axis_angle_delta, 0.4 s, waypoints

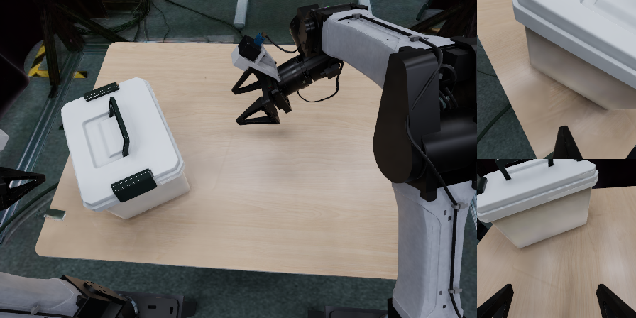R 395 42 117, -24 85 -47, 97 18 -17, 86. L 219 411 103, 56 -52 -65, -51 -83 22, 0. Camera 45 6 584, 44 6 -90, 7 -100 -4

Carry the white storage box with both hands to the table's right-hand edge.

right position: -1.4 6.3 -2.7; rotation: 0.69 -0.10 0.72 14.9; gripper: 8.5
left position: 1.2 -2.5 -2.1; rotation: -0.58 -0.70 -0.42 8.1
